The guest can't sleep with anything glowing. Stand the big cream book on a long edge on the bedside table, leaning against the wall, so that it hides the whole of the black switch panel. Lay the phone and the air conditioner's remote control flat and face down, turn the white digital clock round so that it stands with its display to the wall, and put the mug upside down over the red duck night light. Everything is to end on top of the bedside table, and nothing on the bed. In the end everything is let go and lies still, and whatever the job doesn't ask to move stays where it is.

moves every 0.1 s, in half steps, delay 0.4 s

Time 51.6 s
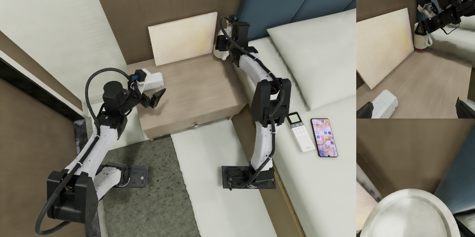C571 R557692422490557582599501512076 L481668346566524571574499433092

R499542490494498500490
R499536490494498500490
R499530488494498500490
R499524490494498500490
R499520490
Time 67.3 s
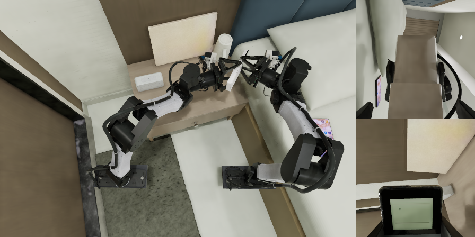C571 R561658364423514563511599492055 L559658353595492529490401507092

L501500502502500499460
L501500502502500499460
L500502500502500501460
L500502500502500501460
L500502500502500499460
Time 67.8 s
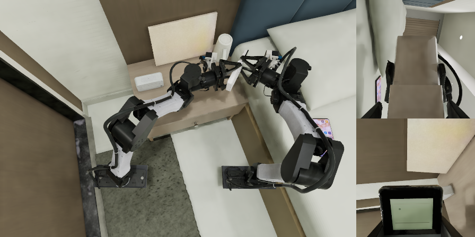C571 R561659364424514563511599492055 L559658353595492529490401507055

hold
hold
hold
hold
R500500500501500502538
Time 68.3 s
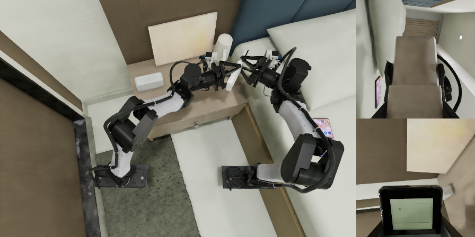C571 R561659364424514563512599492055 L559658353595492529489401507055

R500500500501500502538
R500502500498500501529
R499506498 L499490498
R499504498 L497488497
L497488497
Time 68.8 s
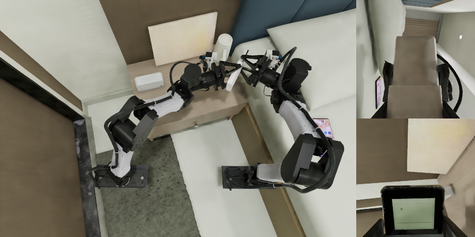C571 R561658364424513563511599493076 L559659353595492529490401506055

R513500488 L497488497
R527498476 L497488497
R550490456 L488490495
R573484439507500496500 L479490491
R601492436512514476500 L464502489502500506490
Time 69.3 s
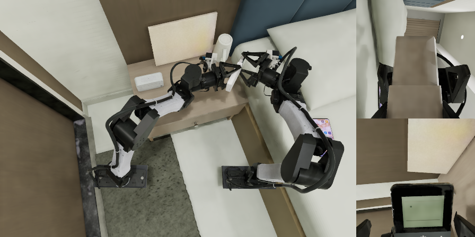C571 R561658364424514563511599491091 L559660354595493529491401506055

R618502440517524456500 L449508487504500514490
R636504445525530431500 L439530496519498539490
R651498454530530411500 L436554507535496561490
R656506450523526399500 L437568511550498578490
R659518445513520395500 L439572512561502583490
